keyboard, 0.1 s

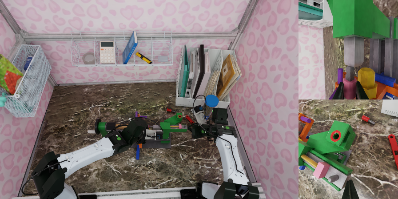R 204 813 391, -51 73 45, 85 35 39, 0. L -12 812 396, 42 65 64, -2 71 -71, 17. Camera 979, 0 82 57, 100 0 0

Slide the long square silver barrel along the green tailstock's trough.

L> x17
